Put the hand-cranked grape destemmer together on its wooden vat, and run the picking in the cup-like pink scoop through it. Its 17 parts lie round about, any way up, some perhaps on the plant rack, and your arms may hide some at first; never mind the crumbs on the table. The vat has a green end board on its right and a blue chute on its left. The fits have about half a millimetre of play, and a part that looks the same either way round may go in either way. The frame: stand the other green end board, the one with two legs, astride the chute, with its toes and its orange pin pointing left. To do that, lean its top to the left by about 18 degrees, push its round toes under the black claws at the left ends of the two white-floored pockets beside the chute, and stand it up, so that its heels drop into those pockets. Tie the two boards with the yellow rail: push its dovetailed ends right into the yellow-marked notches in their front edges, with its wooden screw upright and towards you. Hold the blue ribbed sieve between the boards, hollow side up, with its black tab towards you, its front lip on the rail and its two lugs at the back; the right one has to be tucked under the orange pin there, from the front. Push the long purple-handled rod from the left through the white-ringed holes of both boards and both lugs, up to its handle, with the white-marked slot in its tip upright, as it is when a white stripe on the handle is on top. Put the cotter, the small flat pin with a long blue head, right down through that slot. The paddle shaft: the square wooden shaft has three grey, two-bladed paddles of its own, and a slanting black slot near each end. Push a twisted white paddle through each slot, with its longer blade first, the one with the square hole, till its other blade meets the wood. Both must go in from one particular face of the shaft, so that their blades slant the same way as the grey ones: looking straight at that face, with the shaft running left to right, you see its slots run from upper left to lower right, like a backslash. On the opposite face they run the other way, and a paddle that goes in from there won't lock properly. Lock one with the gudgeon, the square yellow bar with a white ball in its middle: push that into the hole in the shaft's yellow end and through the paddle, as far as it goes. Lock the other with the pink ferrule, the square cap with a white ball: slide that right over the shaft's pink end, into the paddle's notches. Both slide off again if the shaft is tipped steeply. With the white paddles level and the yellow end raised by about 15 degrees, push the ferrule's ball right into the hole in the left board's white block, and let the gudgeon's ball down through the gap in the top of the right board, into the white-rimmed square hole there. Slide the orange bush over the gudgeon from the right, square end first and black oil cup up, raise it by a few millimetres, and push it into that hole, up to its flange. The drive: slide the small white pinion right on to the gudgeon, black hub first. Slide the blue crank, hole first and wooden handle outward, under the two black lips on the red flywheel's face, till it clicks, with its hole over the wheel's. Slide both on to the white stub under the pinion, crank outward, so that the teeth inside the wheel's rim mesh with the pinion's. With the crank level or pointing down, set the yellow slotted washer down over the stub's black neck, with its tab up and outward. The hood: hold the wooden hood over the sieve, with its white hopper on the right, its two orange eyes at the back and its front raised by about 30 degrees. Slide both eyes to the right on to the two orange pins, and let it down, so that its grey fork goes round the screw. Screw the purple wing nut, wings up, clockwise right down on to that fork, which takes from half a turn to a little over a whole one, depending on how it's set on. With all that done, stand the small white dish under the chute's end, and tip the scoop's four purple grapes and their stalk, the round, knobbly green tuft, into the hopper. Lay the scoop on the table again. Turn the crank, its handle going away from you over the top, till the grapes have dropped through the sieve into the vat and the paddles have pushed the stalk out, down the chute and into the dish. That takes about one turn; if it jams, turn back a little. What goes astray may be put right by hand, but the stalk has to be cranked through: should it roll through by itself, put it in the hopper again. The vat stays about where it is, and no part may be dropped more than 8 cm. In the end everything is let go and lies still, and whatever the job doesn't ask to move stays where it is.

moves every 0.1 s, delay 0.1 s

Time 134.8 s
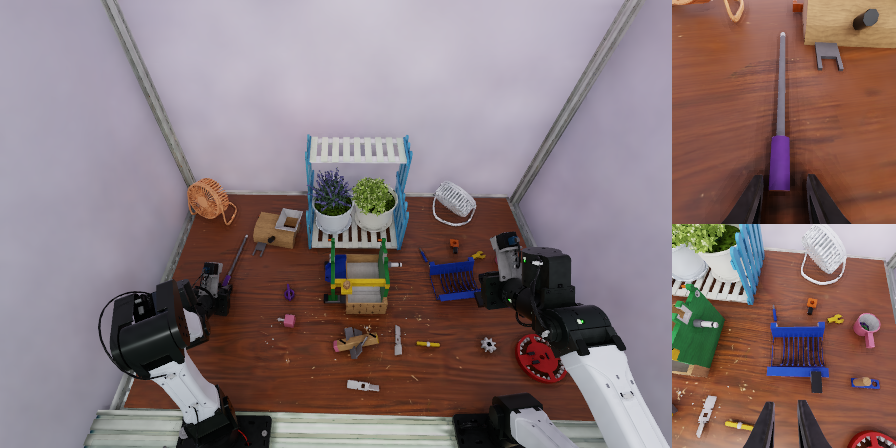C550 R583661349489567574599499515018 L417716375513554583599500485032

L499499503
hold
hold
hold
hold
L500500500500501500468
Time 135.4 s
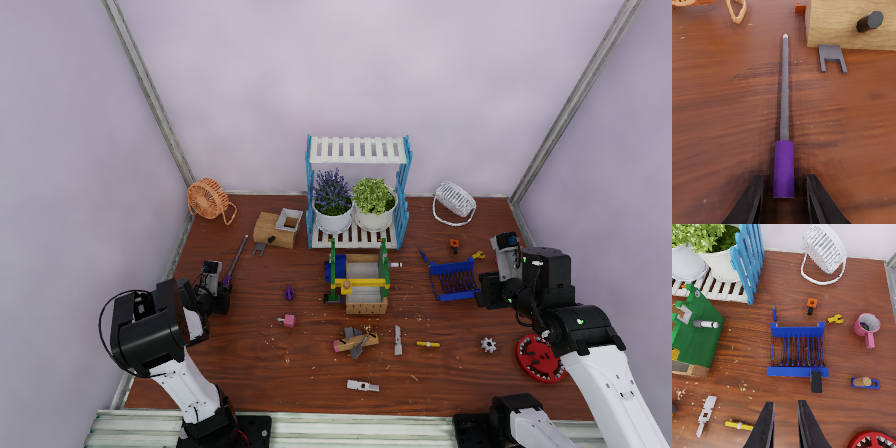C550 R583661349489567574599499515018 L417716376512553584599499486032

L500500500500500500468
L500500500500501500488
L500500499500500500488
L500500499500500500488
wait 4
R502507500 L501494499
R505514500499501499500 L501487499
R512533500499502498507 L499472499503503503490
R518548501499502496507 L496459500507505506490
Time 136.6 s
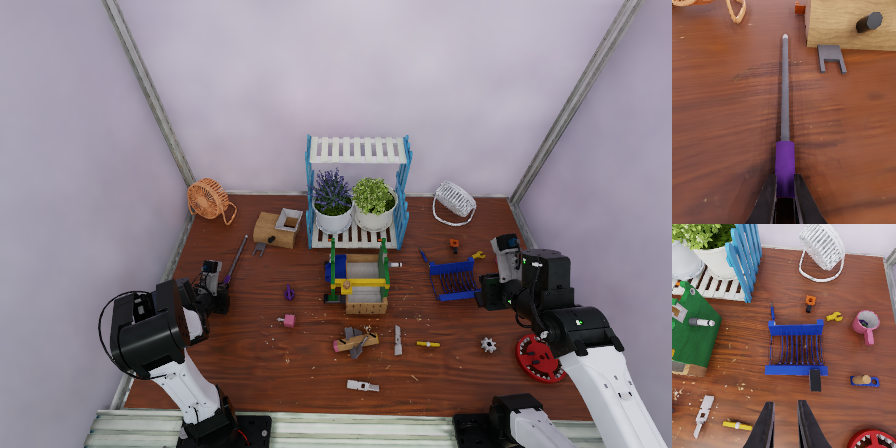C550 R584663349490568573599499514019 L417715376513554583599499486013

R522560502500501495511 L496448501514512512490
R522561505502500495507 L495446500519517517490
R520556508504498495509 L498447496522521522490
R519551510505497494506 L501447495524524526490
R513533512507496495505 L504444492527524529490
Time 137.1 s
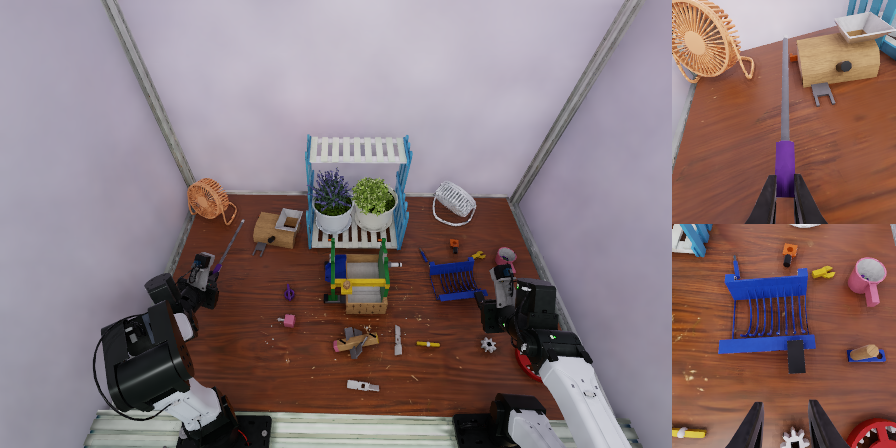C550 R594691346499574568600494507035 L414698375516541590595519474013

R508519513508496496500 L505442490528524531490
R502504513507496498500 L507440487530524534490
R500498510506497499500 L509441484530523536490
R498496507505497499500 L512447487530523536490
R498498504503498500500 L515452491529524535490
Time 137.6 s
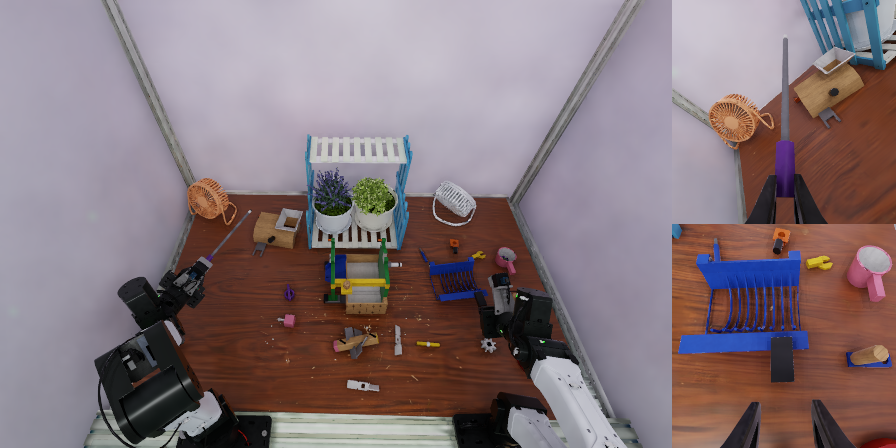C550 R598699348501571570599490508038 L415679370529520594573559465013

R498500502 L521465504528526532490
R497501500 L525474515527528530490
R498502500 L531491528525529526490
R498502499 L537503535524531524490
R499500500 L542512535525530522490
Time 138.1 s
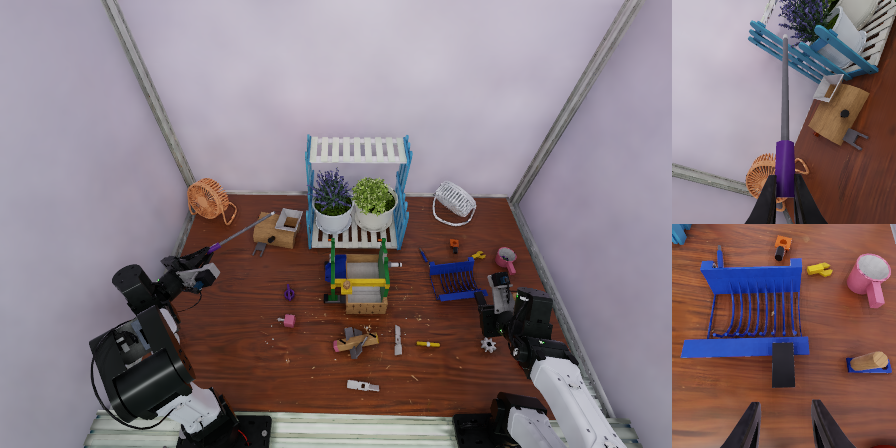C550 R597699349500570572599490510038 L423672375554506584537588470013

L543518533526529520490
L545524526527528518490
L546528522527527516490
L537522513523521513490
L528515506519515510490
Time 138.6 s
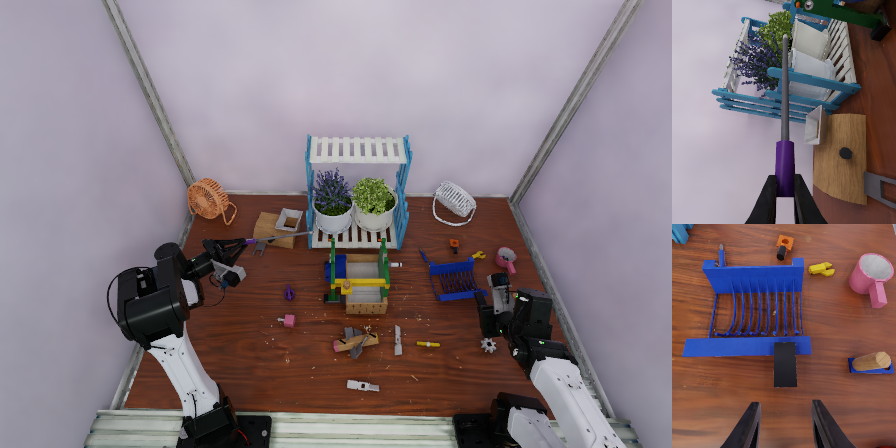C550 R597699349500570572599490510038 L438684388579501562512598484013

L514503500513508507490
L505499499508504504490
L501499499504502502490
hold
hold
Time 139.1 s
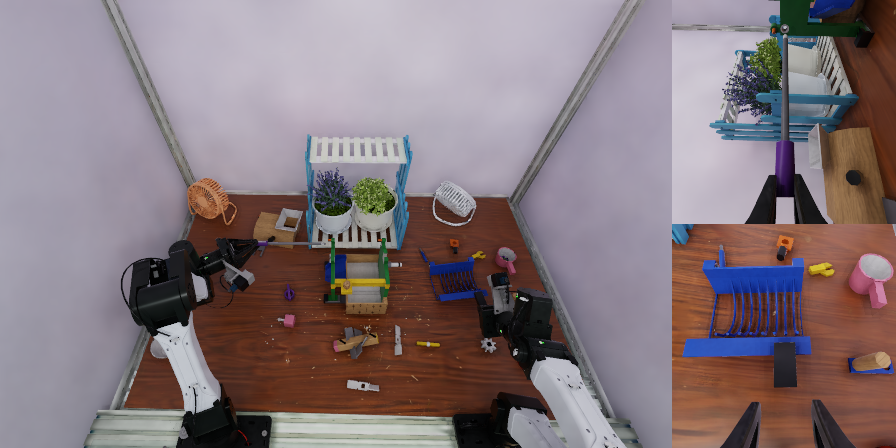C550 R597699349500570572599490510038 L446688389586499551502600498013

hold
hold
L500502500
L500502500
hold
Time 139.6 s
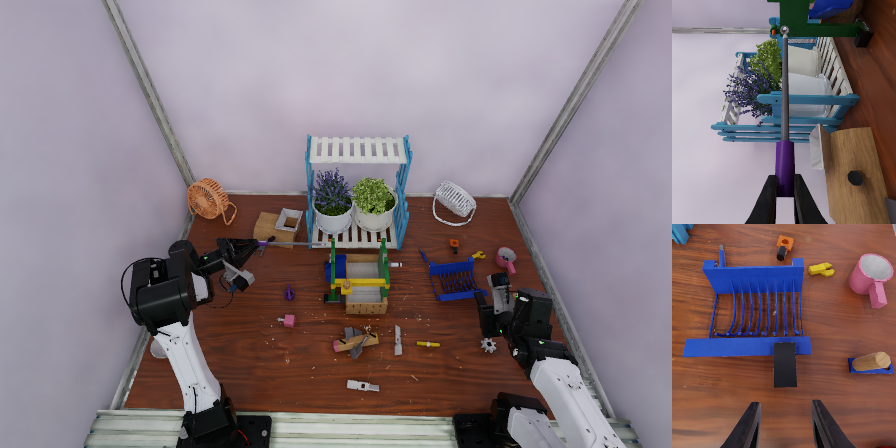C550 R597699349500570572599490510038 L446687389587499550501600500013

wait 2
R500502502
R499504504
R499504505500499500500
R499506506
R499507507
R498508507
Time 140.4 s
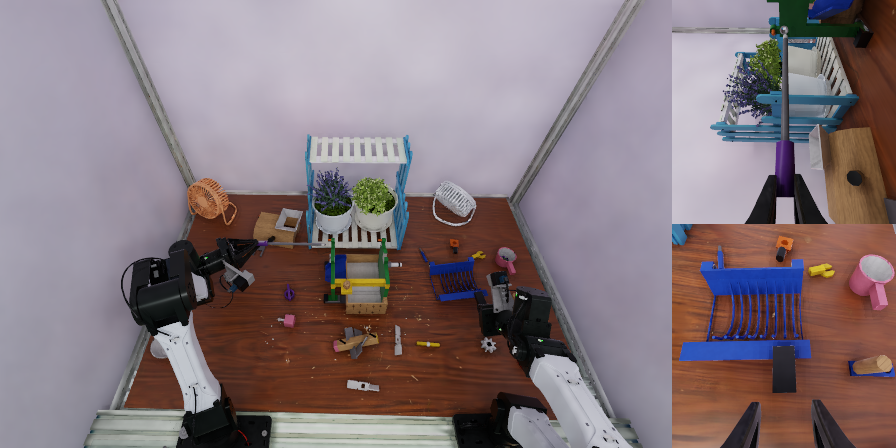C550 R597700350500570571599490510038 L446688389587499550501600500013

R498508507
R498507505
R498508505
R497509505
R497510504
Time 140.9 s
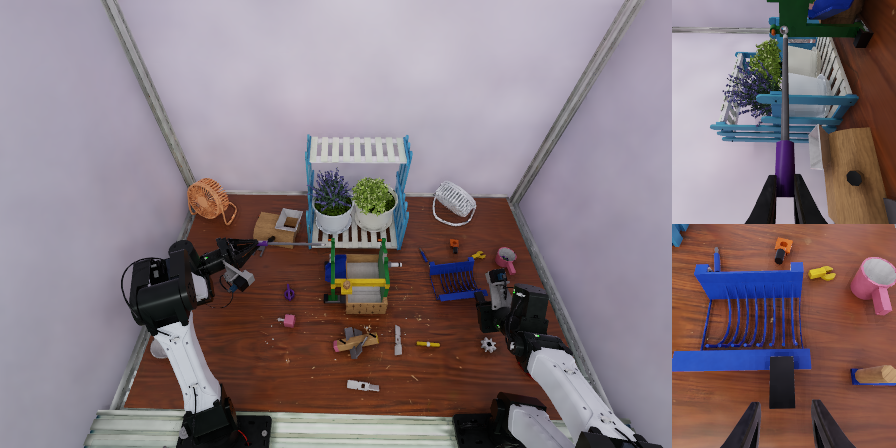C550 R598701353500569572599490510038 L446688389587499550502600499013

R498510504
R499511504
R499510504
R498509502
R498506501
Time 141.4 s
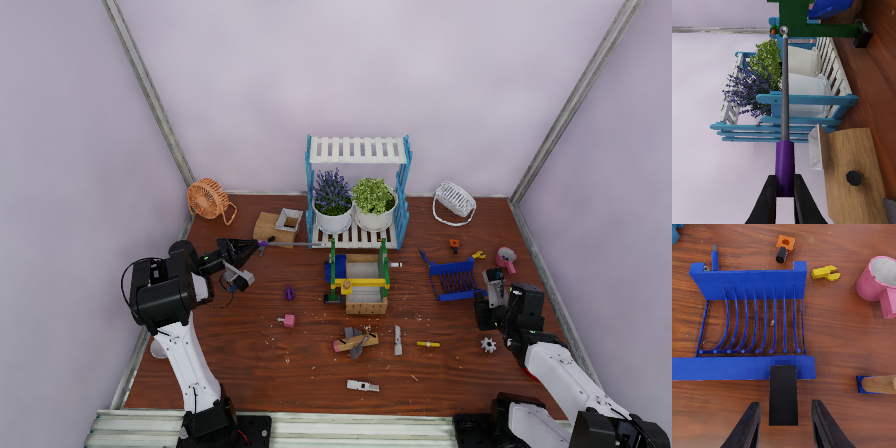C550 R597704355499570572599490511038 L446688389587499550502600499013

R498506500
R499507498
R499507497
R499507497
R499506497
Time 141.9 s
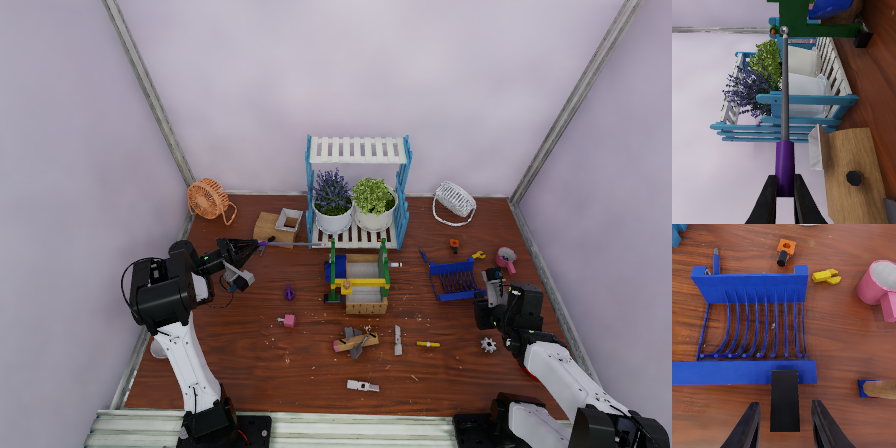C550 R597704355499569572599490511038 L446688389587499550502600499013

R500504499
hold
hold
hold
hold
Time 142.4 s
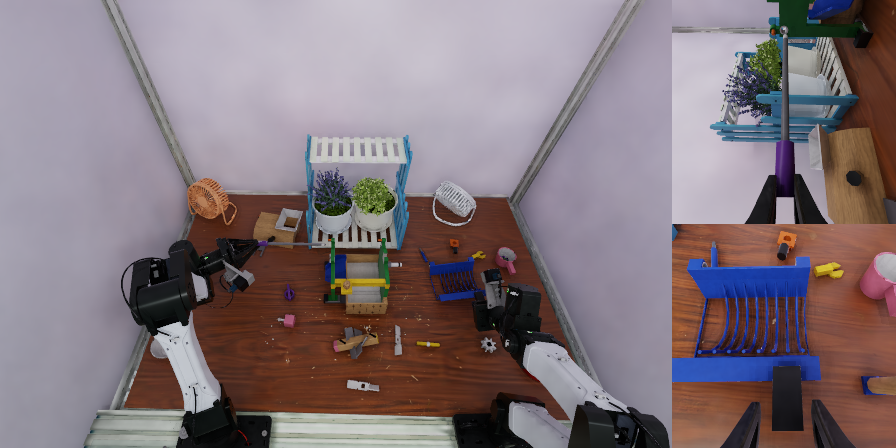C550 R597705355499570572599490511038 L446688389587499550502600499013

R500500500500500500462
R500500500500500500462
R500500499500500500481
R499500500500500500481
R499500500500500500481
hold
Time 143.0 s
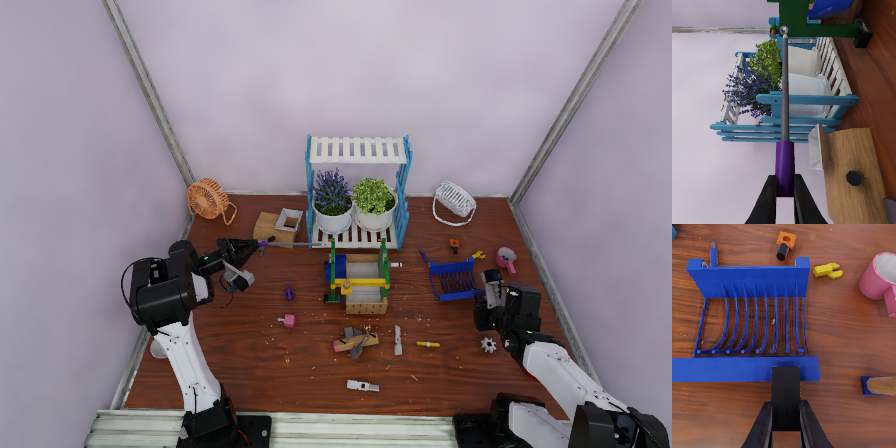C550 R597705355499570572599490510019 L446688389587499550502600499013

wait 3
R500493499
R500485499
R491468499
R483451501
R468435503502501502490
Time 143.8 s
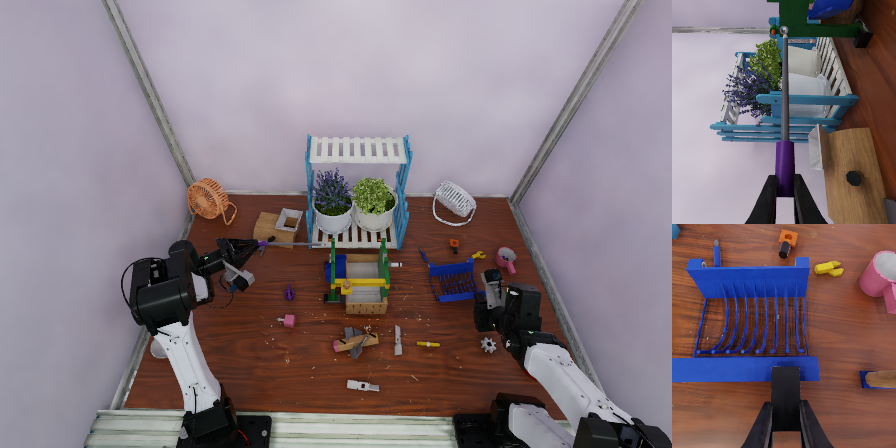C550 R596704354500571570599490511019 L446688389587499550502600499013

R459432500500504503490
R455437495497506504490
R457440492495509503490
R462444492495511502490
R463446493496512502490
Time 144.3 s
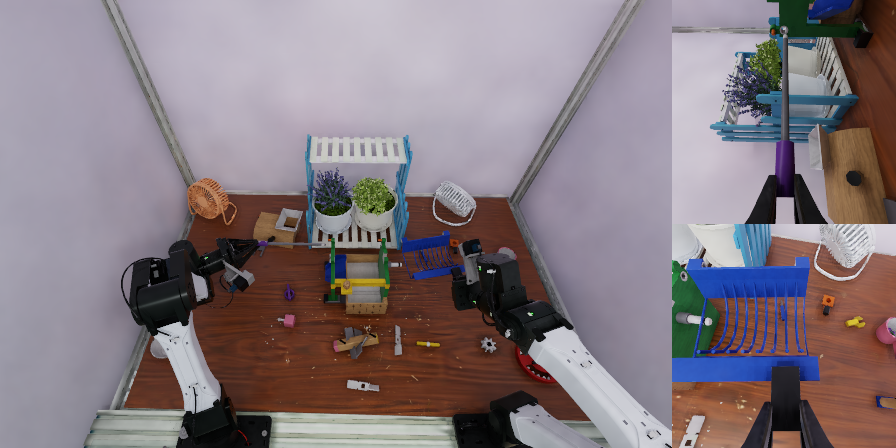C550 R574676356491567573598493518019 L446688389587499550502600499013

R461457494497513502490
R457467496497513501490
R450486497498513501490
R445498499499513502490
R444506500501513502490
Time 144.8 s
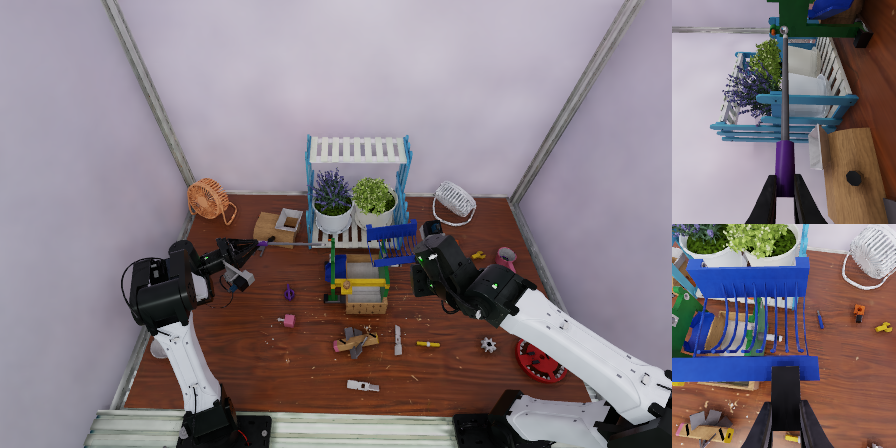C550 R546661354491571570599497515020 L446688389587499550502600499013

R443505503502513503490
R457499506504512504490
R471494507505510504490
R491490507505509503490
R501487507505507501490
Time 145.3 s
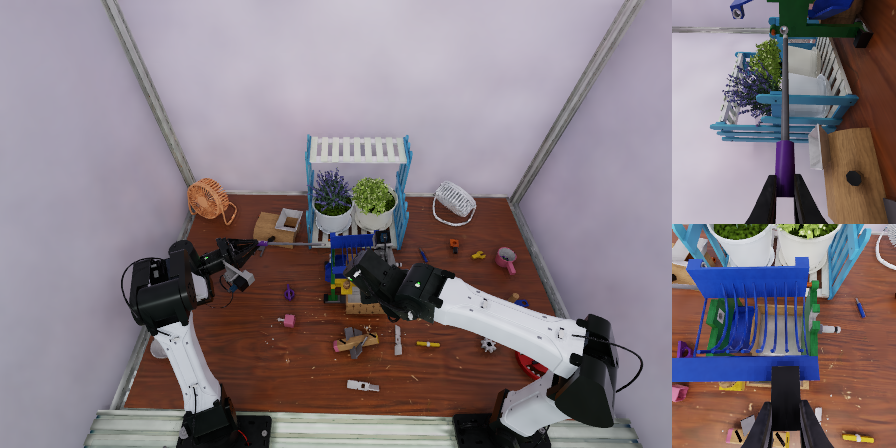C550 R524667352494573568600500509020 L446688389587499550502600499013

R504488506504505500490
R505490505503504499490
R504490505503503499490
R504490505503503498490
R504492505503502498490
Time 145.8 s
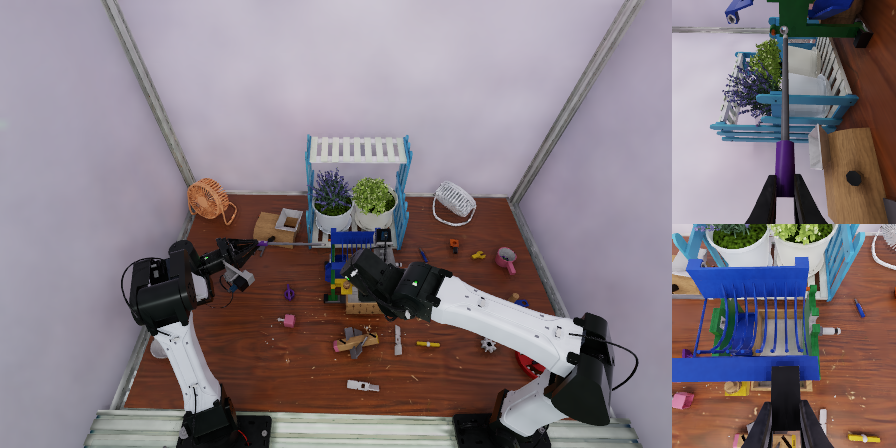C550 R523666353495572570600502505020 L446688389587499550502600499013

R503497503502502498490
R503500501
hold
hold
hold
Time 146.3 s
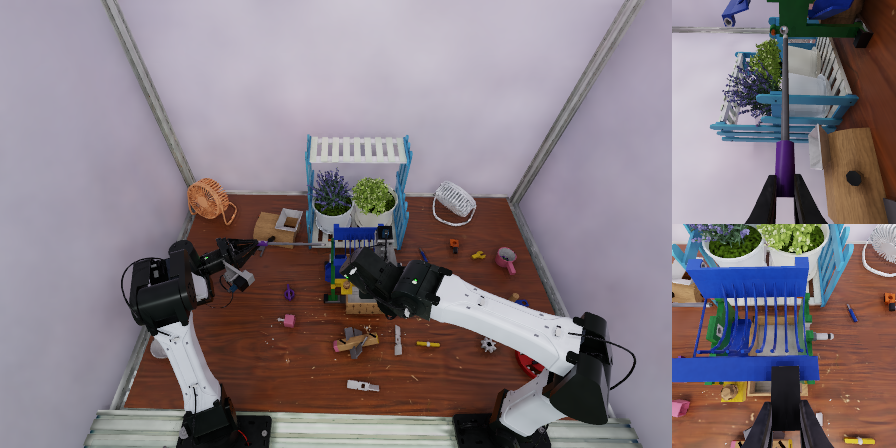C550 R524664354498570571600499503020 L446688389587499550502600499013

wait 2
R498502500
R498504500
R498507500
R498509500
R498510500
R498514500
R499516499
R499514499
